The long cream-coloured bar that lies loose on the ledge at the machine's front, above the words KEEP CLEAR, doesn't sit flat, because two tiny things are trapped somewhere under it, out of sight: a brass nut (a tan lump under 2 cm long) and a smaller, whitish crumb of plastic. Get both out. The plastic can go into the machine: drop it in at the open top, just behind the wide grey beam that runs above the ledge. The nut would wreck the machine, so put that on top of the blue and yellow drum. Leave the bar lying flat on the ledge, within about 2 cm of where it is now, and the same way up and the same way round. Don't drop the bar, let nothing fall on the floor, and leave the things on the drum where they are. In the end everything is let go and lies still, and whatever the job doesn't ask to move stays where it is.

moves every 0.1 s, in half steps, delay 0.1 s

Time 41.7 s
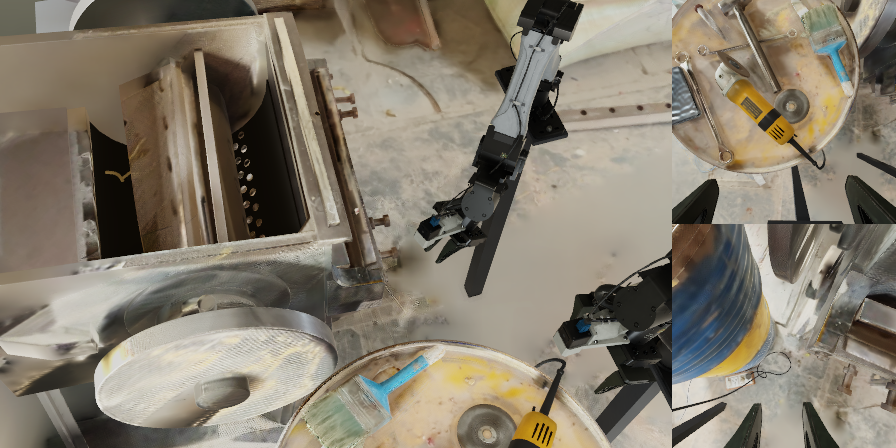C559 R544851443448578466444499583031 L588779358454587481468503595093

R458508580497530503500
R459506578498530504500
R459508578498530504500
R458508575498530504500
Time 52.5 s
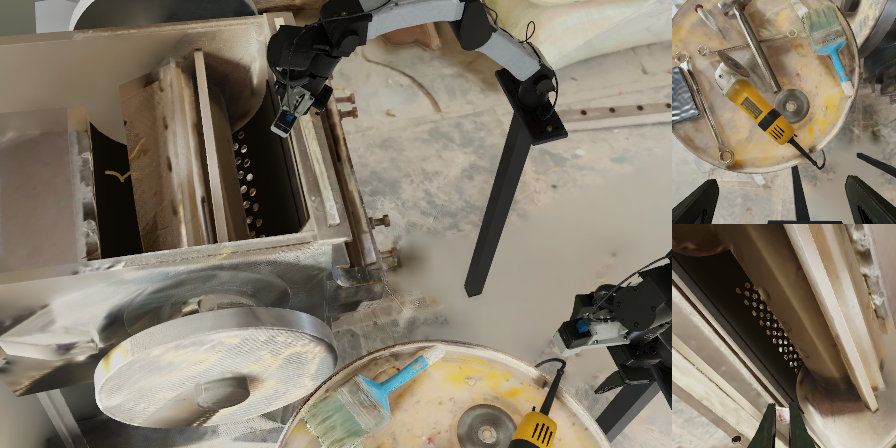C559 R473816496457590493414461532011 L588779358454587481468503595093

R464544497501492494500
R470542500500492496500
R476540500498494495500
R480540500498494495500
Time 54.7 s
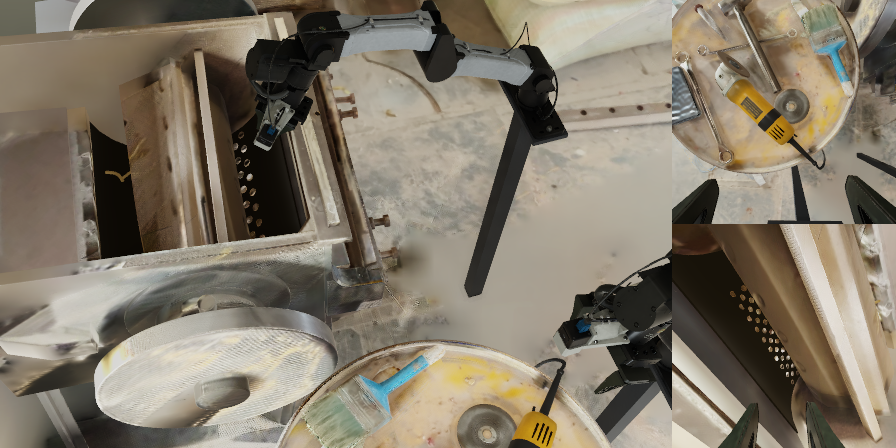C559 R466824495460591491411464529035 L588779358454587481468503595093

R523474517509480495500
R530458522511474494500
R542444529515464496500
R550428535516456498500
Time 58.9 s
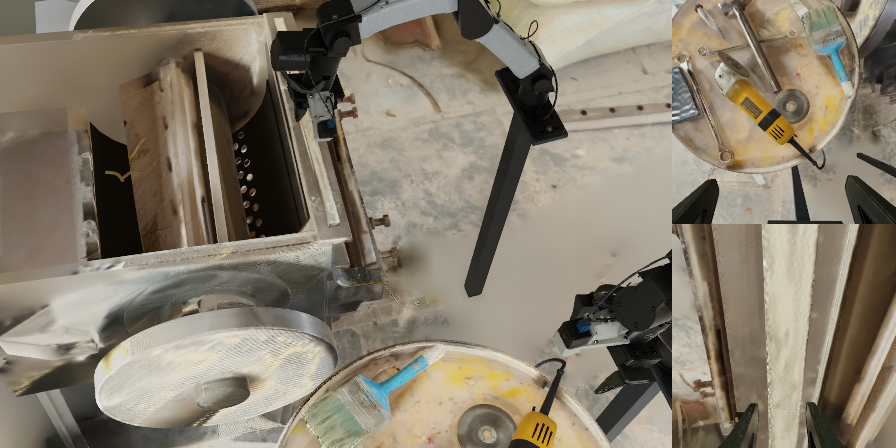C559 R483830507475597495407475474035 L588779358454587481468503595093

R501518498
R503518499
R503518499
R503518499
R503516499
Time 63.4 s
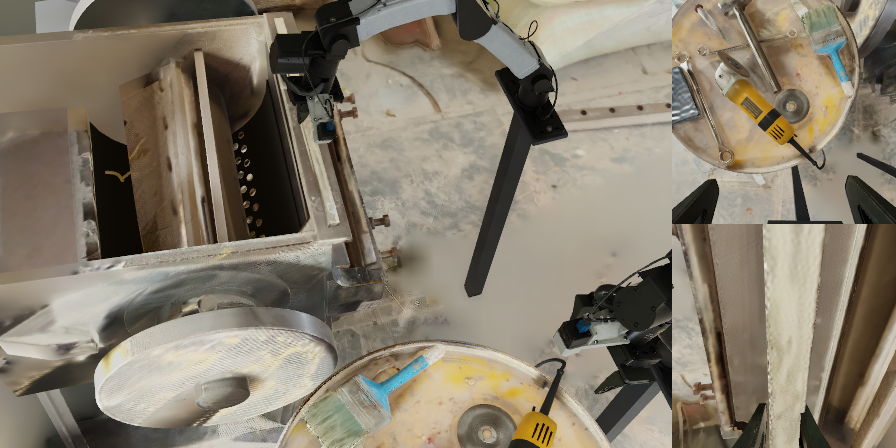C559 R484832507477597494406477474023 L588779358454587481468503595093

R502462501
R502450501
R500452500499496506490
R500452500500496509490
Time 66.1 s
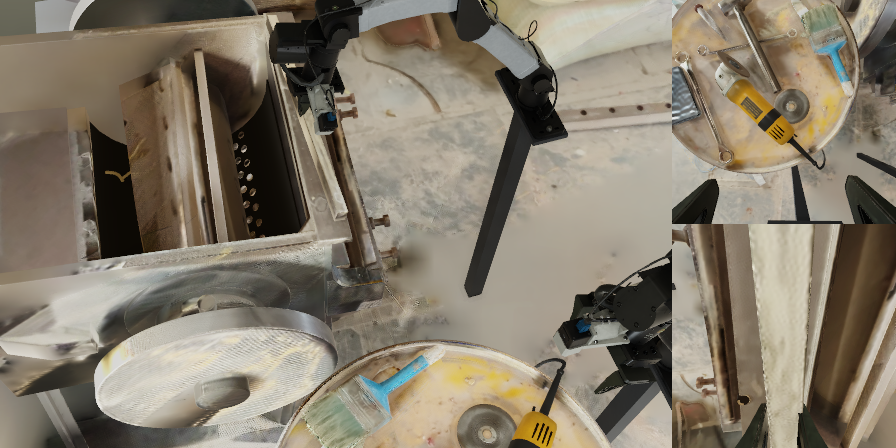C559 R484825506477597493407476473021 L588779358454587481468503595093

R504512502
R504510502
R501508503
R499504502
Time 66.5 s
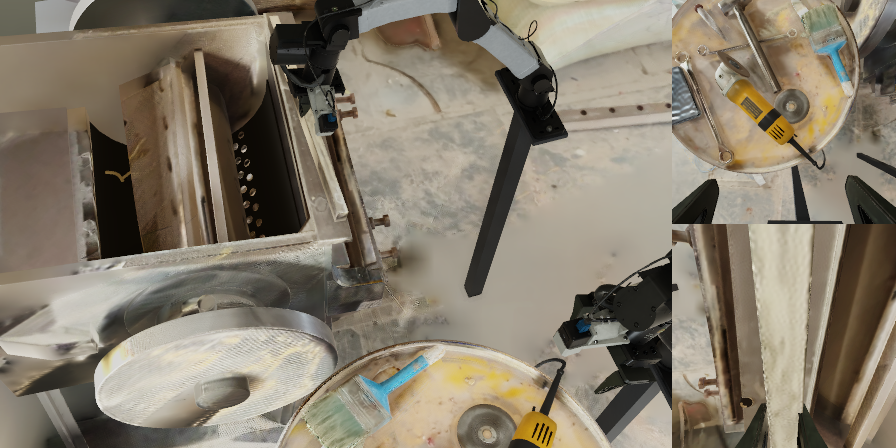C559 R485826507478597493406477473021 L588779358454587481468503595093

R499504502
hold
R512502503
R525500507
R549494513
R563478517
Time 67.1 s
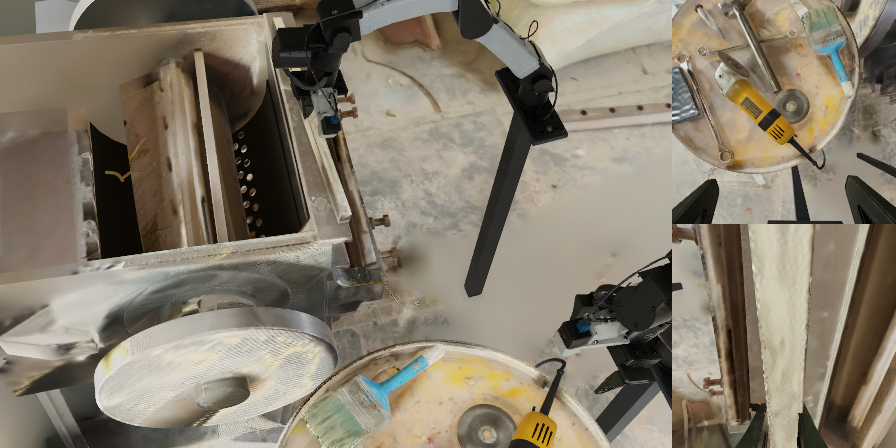C559 R487829508480598494406479473021 L588779358454587481468503595093

R571474516498502504490
R571480516498502505490
R557506514
R547534512
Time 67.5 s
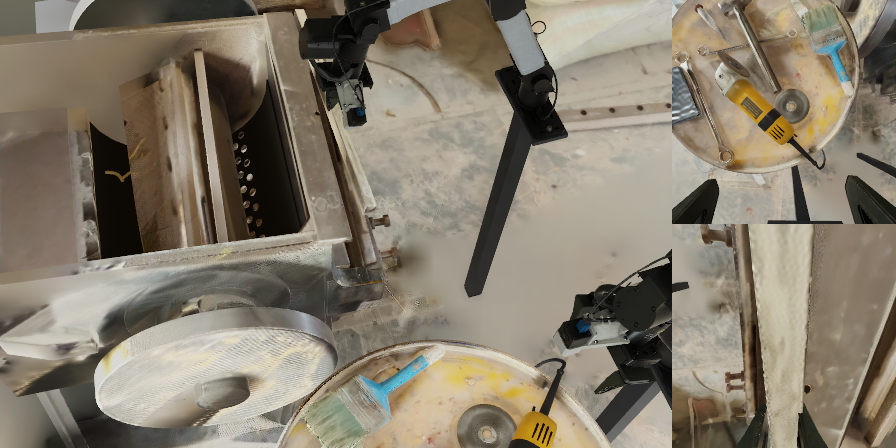C559 R501825511477597494406476474021 L588779358454587481468503595093

R527568508
R514588504
R504594500501502494490
R502594501
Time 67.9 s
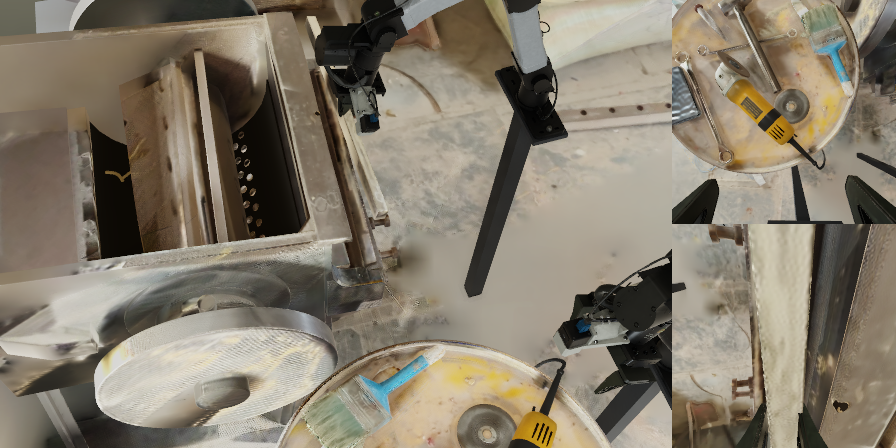C559 R504835512476597494407475474021 L588779358454587481468503595093

R498600499501500494490
R500612500501500492490
R506624501503500488490
R510636502503500484490
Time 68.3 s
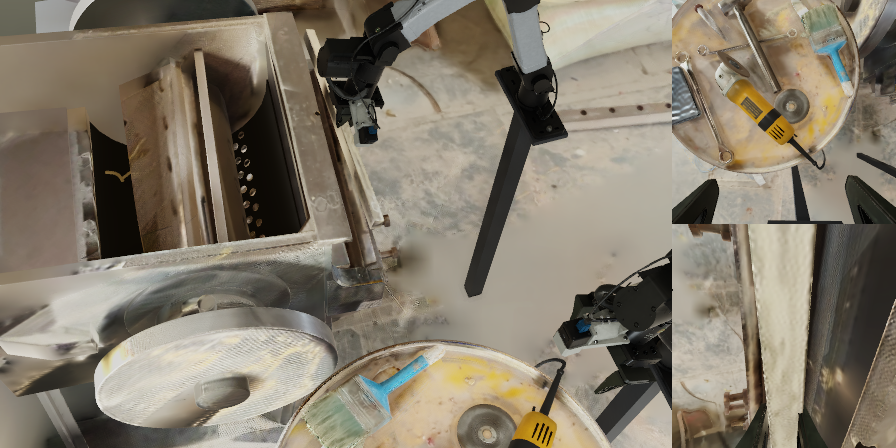C559 R502844512470595492408469475021 L588779358454587481468503595093

R514638504504500482490
R514628504504500482490
R512606503505500485490
R512594503504498486490
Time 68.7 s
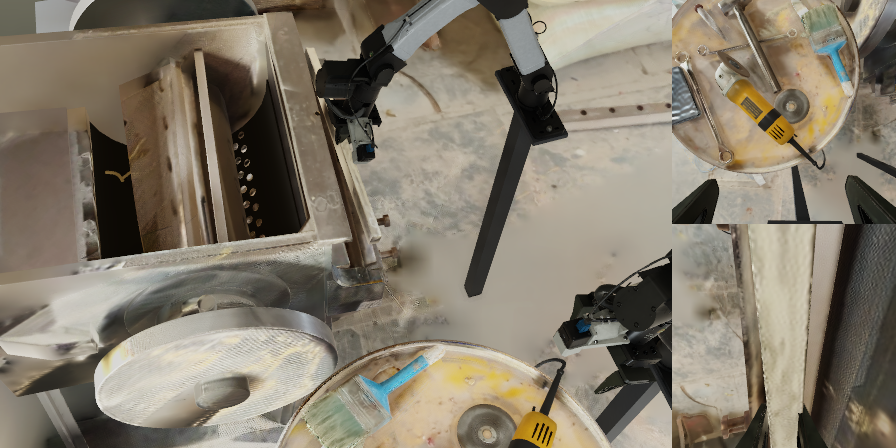C559 R502857512473596493407472475021 L588779358454587481468503595093

R510586502503498488490
R512584503503498488490
R516580503504498486490
R520578504504500486490
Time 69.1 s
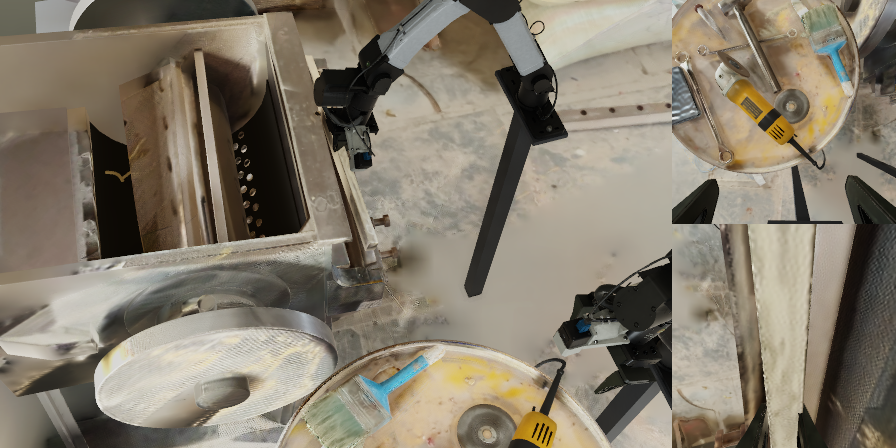C559 R501863511472596493407471475021 L588779358454587481468503595093

R520574504504498486490
R517572505504500486490
R519572506504498486490
R520574504504498486490
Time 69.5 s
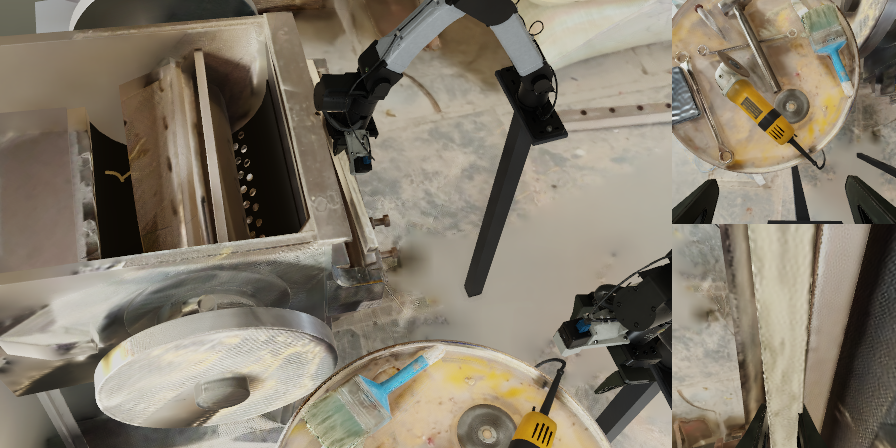C559 R501866511473596493407472475021 L588779358454587481468503595093

R522570505504498486490
R522566505504498486490
R522560505504498486490
R520558504504498486490
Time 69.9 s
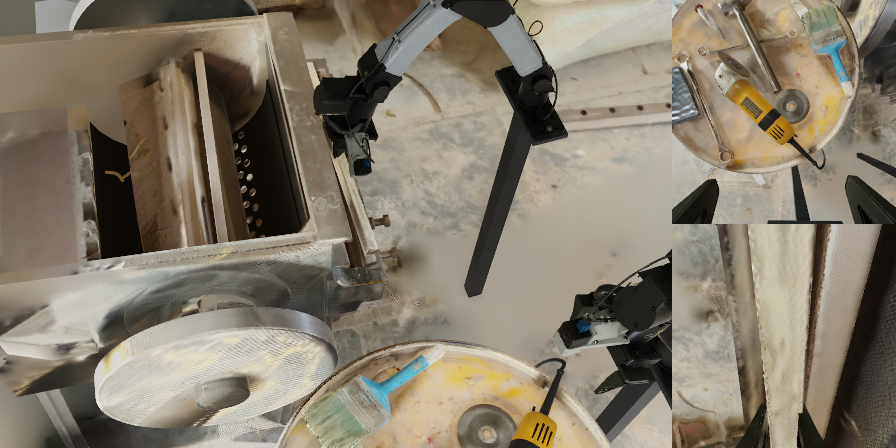C559 R501868511473596493407472475021 L588779358454587481468503595093

R520556504503498488490
R520556504503498488490
R522550505503498488490
R520536504503498488490
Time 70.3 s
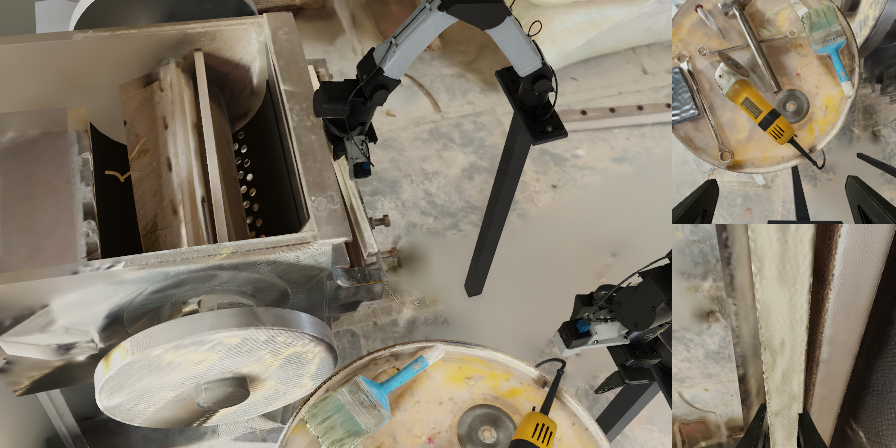C559 R501871512474596494407473475021 L588779358454587481468503595093

R514522502499500493490
R511514496496502494490
R509510495495502496490
R509508495495502496490
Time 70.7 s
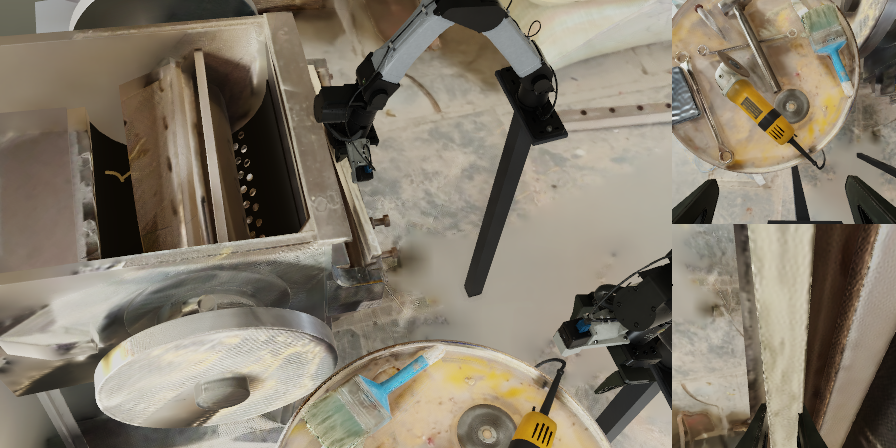C559 R502873513476597497407476473021 L588779358454587481468503595093

R509508495495502496490
R507508494495502496490
R507508494495502496490
R507506494495502496490
R506506496495502496490
R504504495495502498490
R504504495495502498490
R504504495495502498490
R504504495495502496490
R504504495
R504504495
R504502495
R504504495
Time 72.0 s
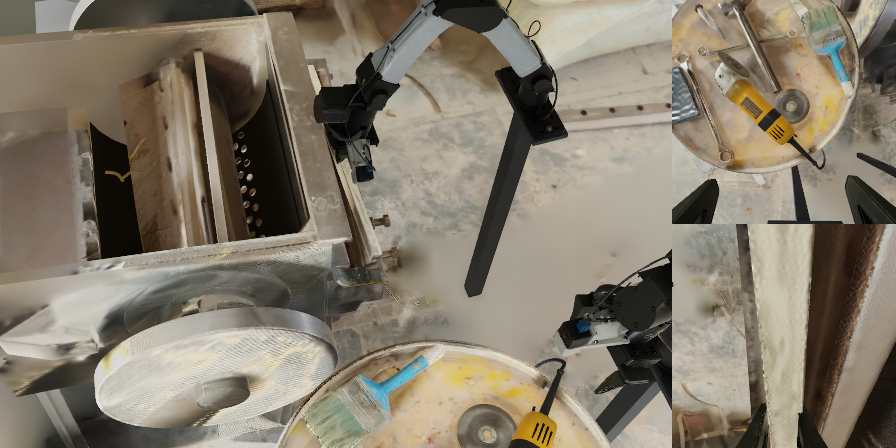C559 R502874513476597496407476473021 L588779358454587481468503595093

R504502495
R504502495
R502502495
R502502496
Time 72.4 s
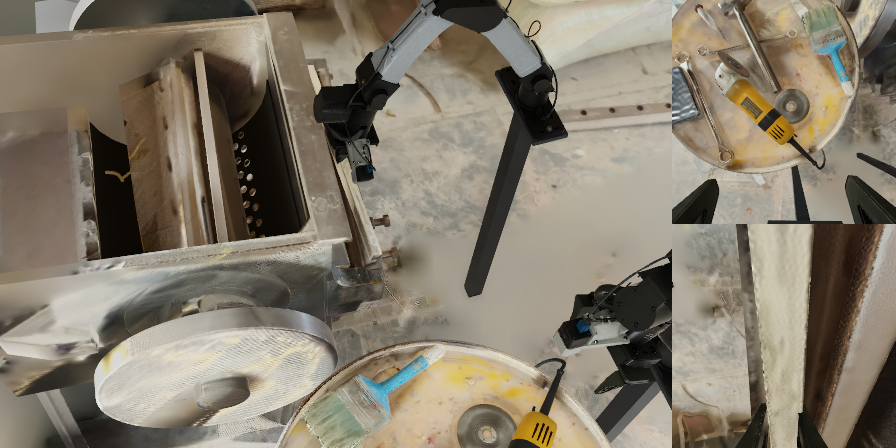C559 R502874513476597496407476473021 L588779358454587481468503595093

R502502496
R502502496
R502502496
R502502496498502499514
R503502497498502499505
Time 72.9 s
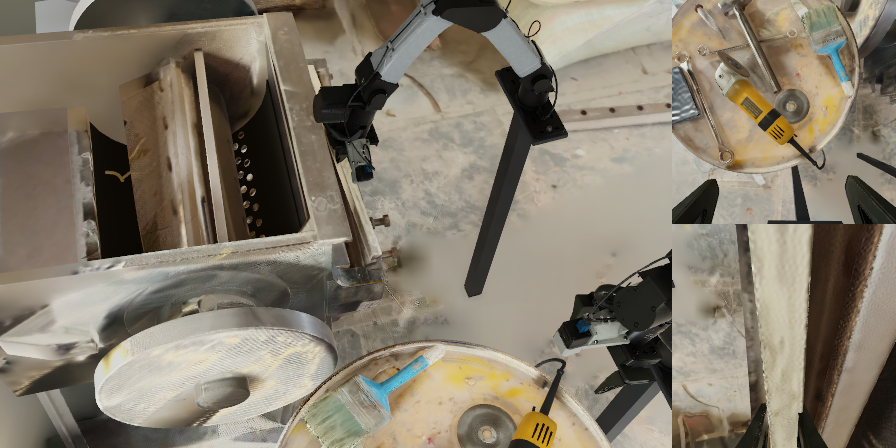C559 R502874513477597495406477474022 L588779358454587481468503595093

R503502497
R500504515514492504500
R498504523520488504500
R498504523522488505500
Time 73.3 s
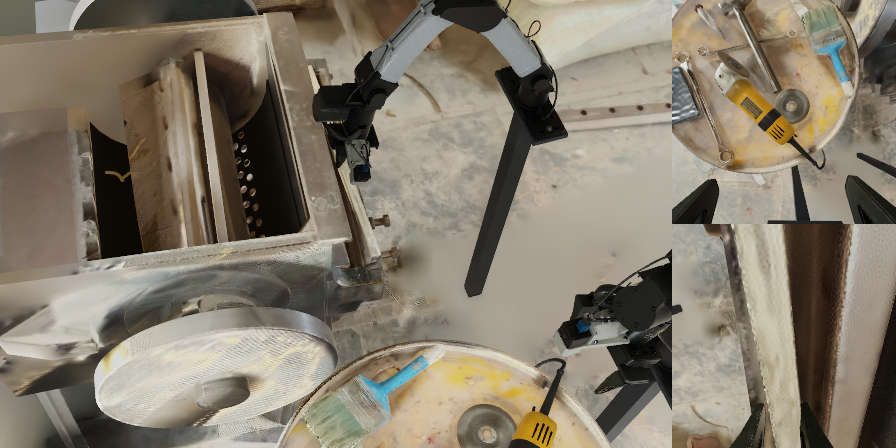C559 R503873509479597487405477481026 L588779358454587481468503595093

R498504525520490504500
R498504525518492504513
R500504520514494504513
R501504513510496502506
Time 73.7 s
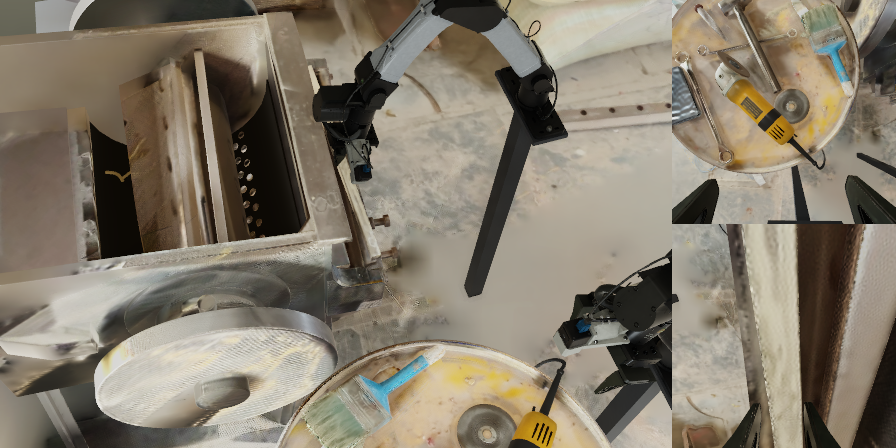C559 R502874512478597492406476476038 L588779358454587481468503595093

R503504508
R503504503
R504504502
R504492500
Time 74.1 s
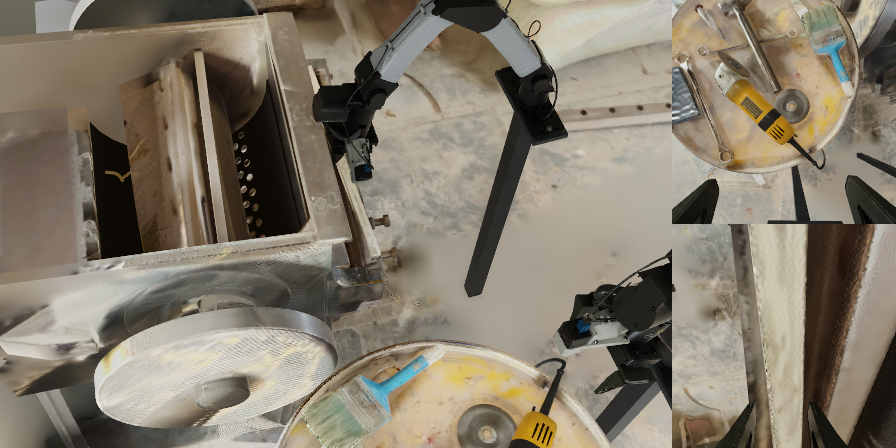C559 R502874513477597495406476474038 L588779358454587481468503595093

R504480500
R505456498
R503432499
R507406499497502507500
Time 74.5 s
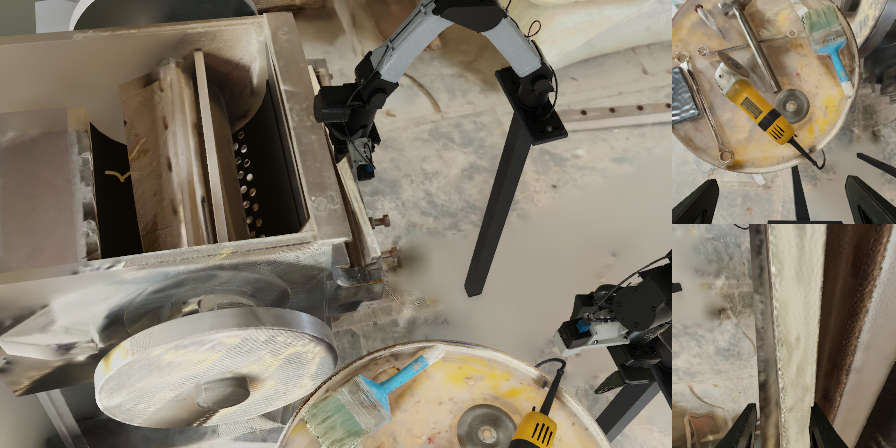C559 R504872513480598495406479474038 L588779358454587481468503595093

R519396502497502507500
R524404504496502509500
R535422505496502505500
R533444504
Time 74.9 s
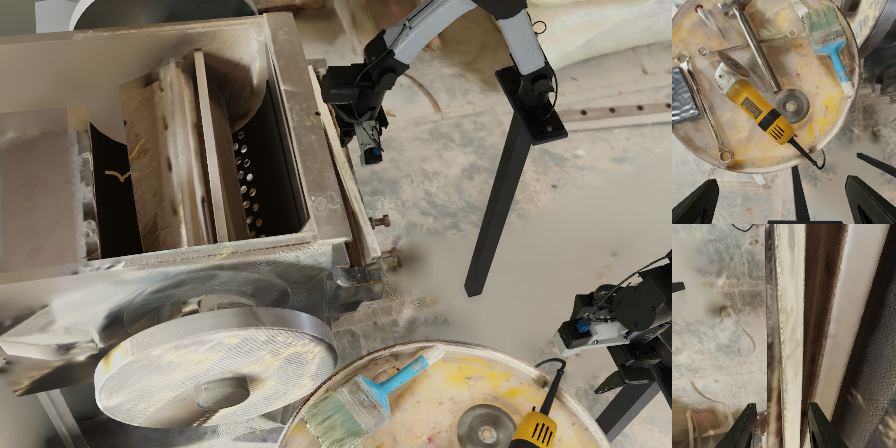C559 R508859514478597495406477474038 L588779358454587481468503595093

R527458503
R515470500
R507478499
R503484499
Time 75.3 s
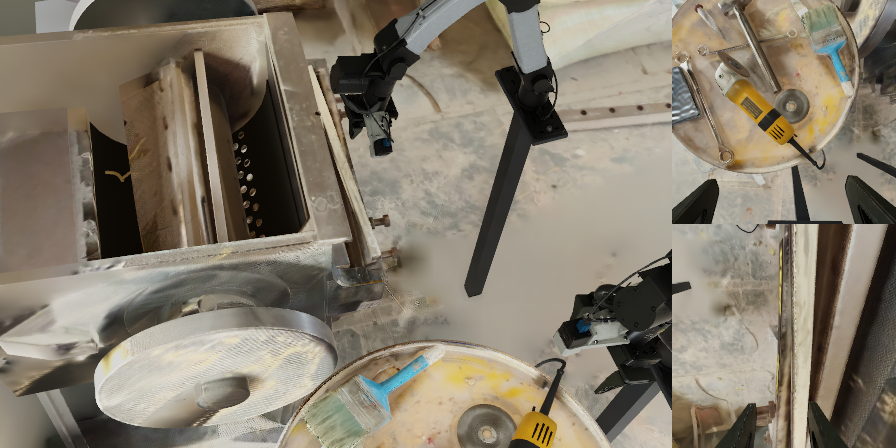C559 R512855515478597495406478474038 L588779358454587481468503595093

R503484499
R503486499
R503486497
R502486496
R501490498
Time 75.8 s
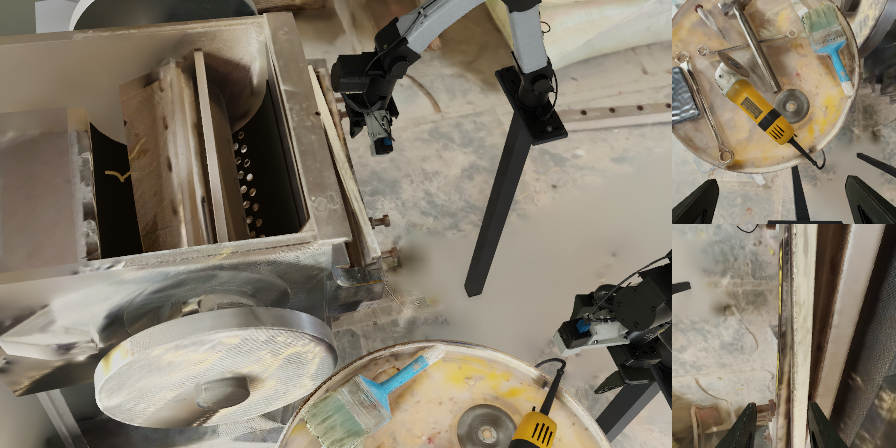C559 R512854515478597495406477474038 L588779358454587481468503595093

R501496498
hold
hold
R493512497500498500500
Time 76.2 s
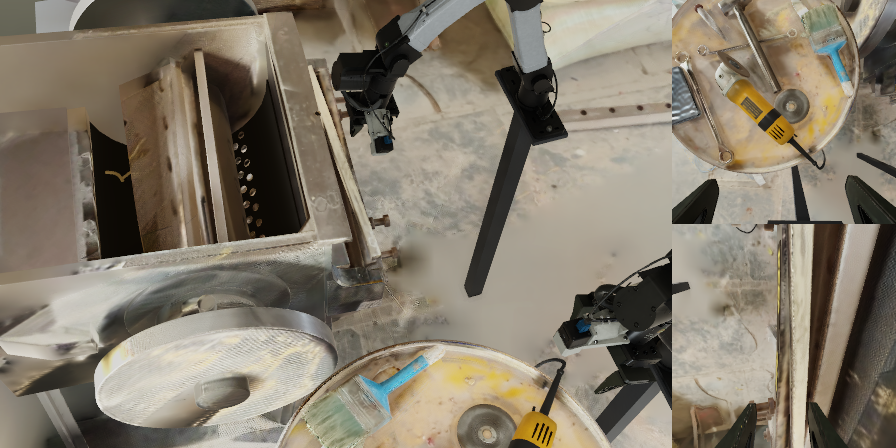C559 R512853515477597495406477475038 L588779358454587481468503595093

R485522495
R472542494500492500500
R462564492501488498500
R460578491500486496500
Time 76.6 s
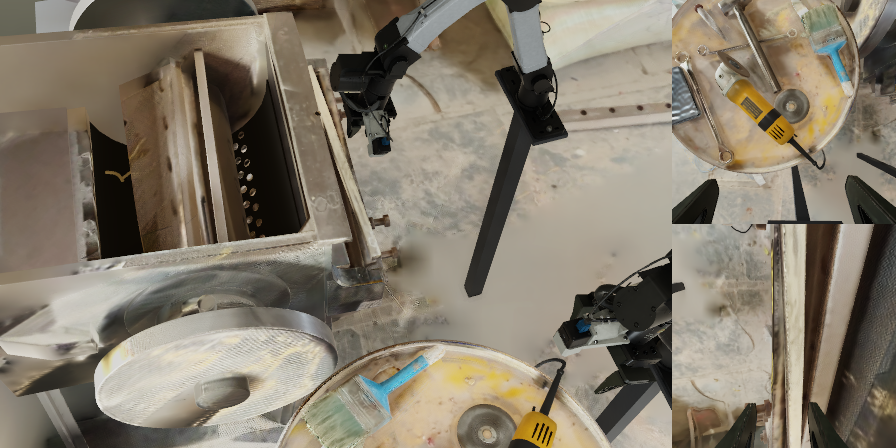C559 R510857515477597495407476474038 L588779358454587481468503595093

R457568488498486499500
R461550489499488502500
R466542494499492502500
R472540494499494502500
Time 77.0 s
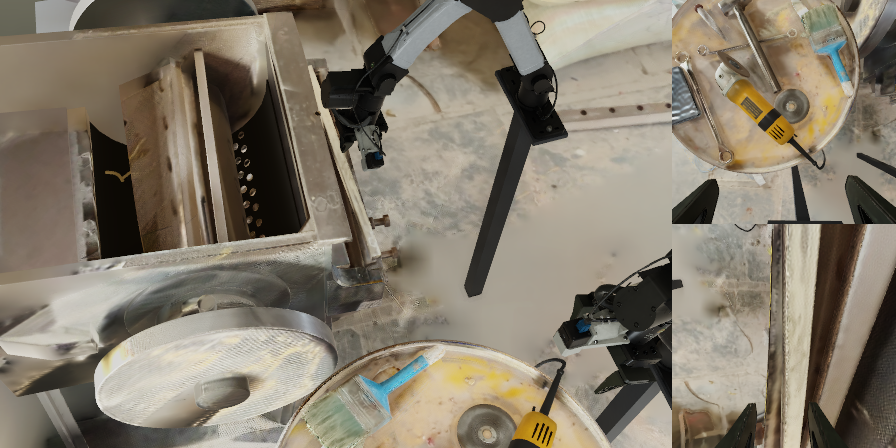C559 R506865513478597494407477470038 L588779358454587481468503595093

R474540495
R477536497
R480532496
R477530497
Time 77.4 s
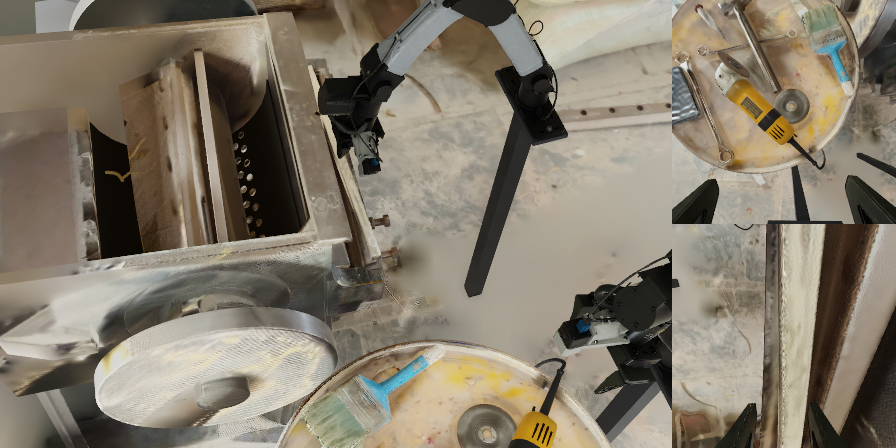C559 R505870513478597494408477470038 L588779358454587481468503595093

R478526495
R480528496
R480528496
R482526496
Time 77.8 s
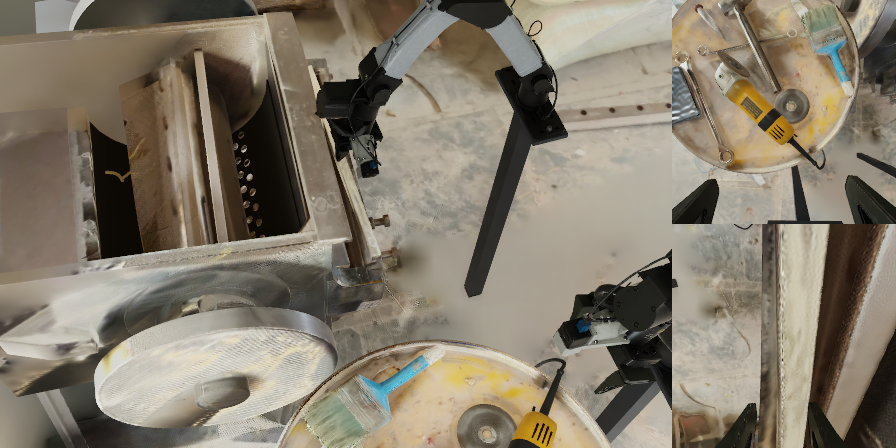C559 R504872513477597494408477470038 L588779358454587481468503595093

R484520497
R484516497
R484516497
R484516497
R484516497
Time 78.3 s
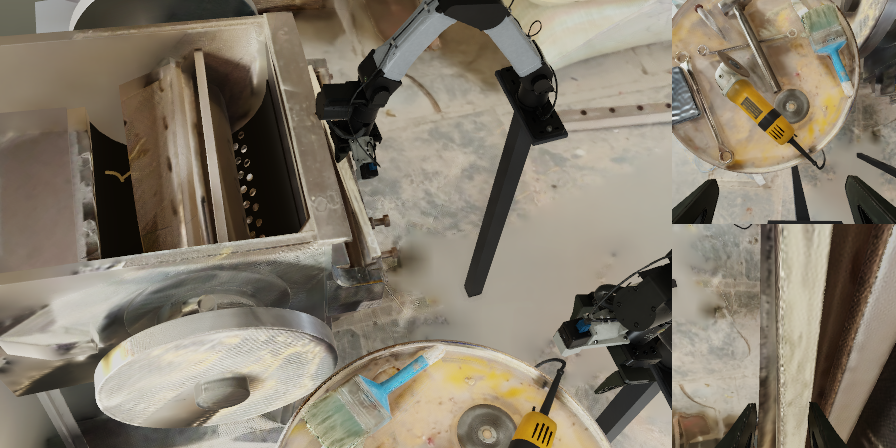C559 R503873513477597494408476469038 L588779358454587481468503595093

R490512498
R494506499
R496504500
R499504502
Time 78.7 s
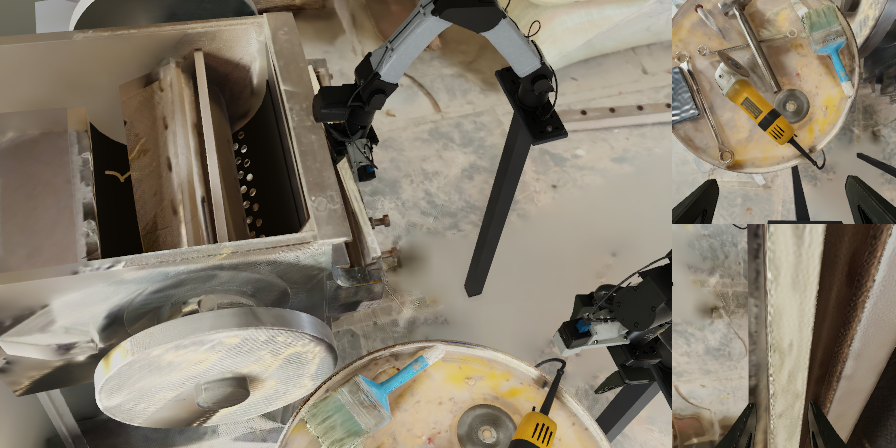C559 R502874512477597493408476468038 L588779358454587481468503595093

hold
R501502503
R501504503
R501504503
R501504503
R501502503
R504502502
R504502502
R504502502
R504504502501500498492
R504506502501500498492
R502506501501500498465
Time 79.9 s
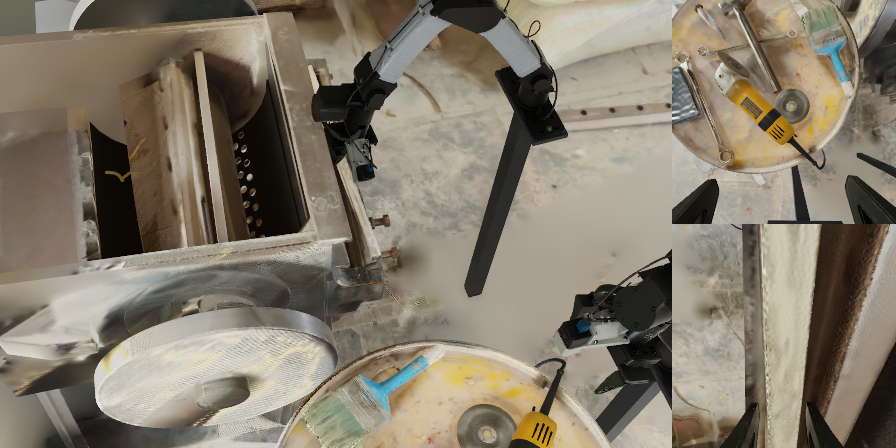C559 R502874512477597493408476468032 L588779358454587481468503595093

R502504501501500498469
R500502500500500500476
R500502500500500500476
R500502500500500500476
R500500500
R500494500
R500492500
R501490498500504500490
R501488498500506500490
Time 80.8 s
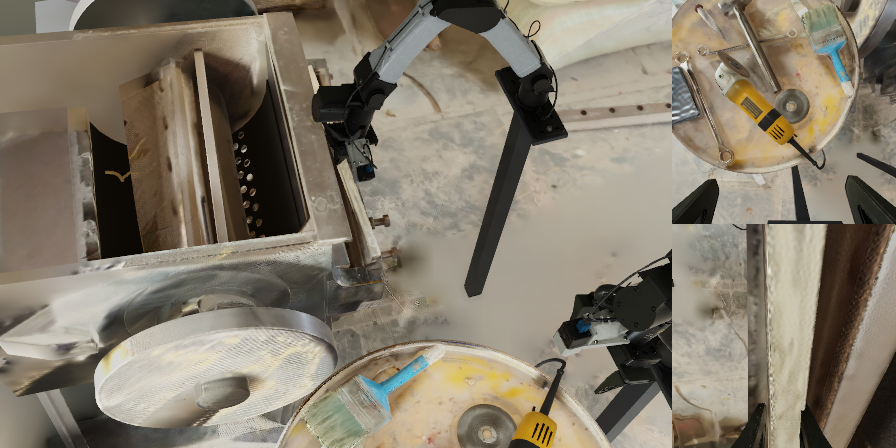C559 R502874512478597493408477468025 L588779358454587481468503595093

R503488499500508500490
R503488497500510500490
R503488497501510503490
R505490498502512501490
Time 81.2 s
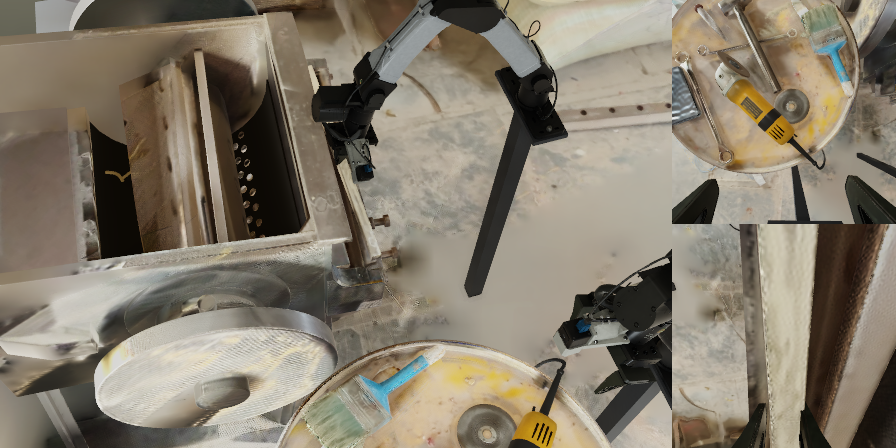C559 R502874512478597493407477472024 L588779358454587481468503595093

R508492497502512501490
R506496496502514501490
R507498499502516501490
R507502499502516501490
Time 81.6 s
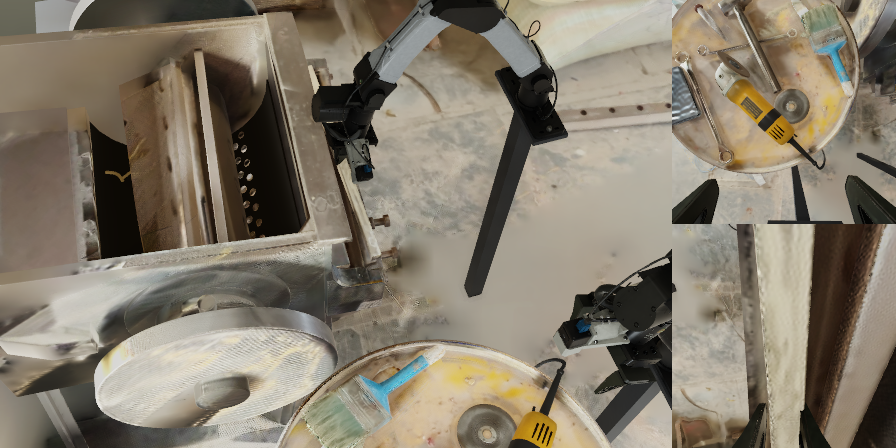C559 R502874512478597493407477472024 L588779358454587481468503595093

R507504499502516501490
R509504500502516501490
R509504500502516501490
R509504500502514501490
R509504500500514500490
R509504500500514500490
R509504500500514500490
R509504500500514500490
R509504500500514500490
R509504500500514500490
R509504500500514500490
R509504500500514500490
R509504500500514500490
R509504500500514500490
R506500501500510500490
R504496500500504500490
R504490500
R503482497
R503476497
R503470497501506503490
R500468496501508503490
R500464496501510503490
R500464496501512503490
R497462497500514504490
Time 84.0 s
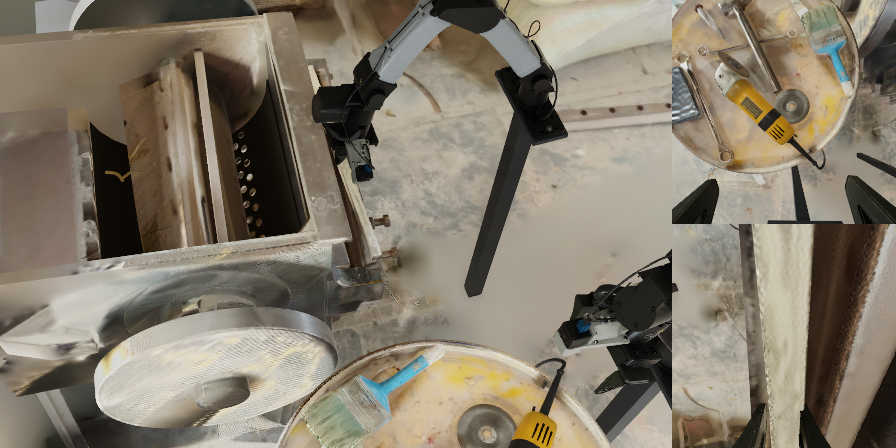C559 R503874512479598494406478473024 L588779358454587481468503595093

R495462496499514506490
R495462496499514506490
R495462498499514506490
R495462498499514506490
R493464497499512506490
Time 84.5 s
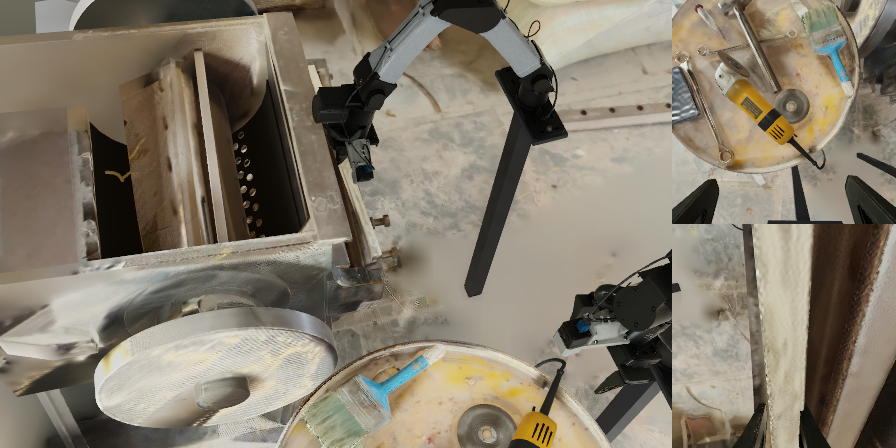C559 R504874513480598495406480474023 L588779358454587481468503595093

R489464495497510507490
R485466495496506509490
R481468494495502511490
R479470493497498512490
